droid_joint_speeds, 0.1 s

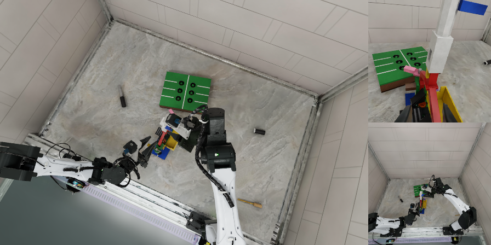R joints 28 85 81 -45 -46 -42, 275 -26 283, 7 83 -55, -100 7 -2, 38. L joints -74 77 19 45 -56 -17, 216 45 175, 94 -31 -13, -30 -95 10, 30. Camera 128 -128 1012, 24 10 -97, 40 -92 0

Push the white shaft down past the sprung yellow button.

[0.00, 0.00, -0.02, 0.01, 0.00, 0.00, 0.59, -0.13, 0.82, 0.24, 0.86, -0.44, 0.53, 0.68]
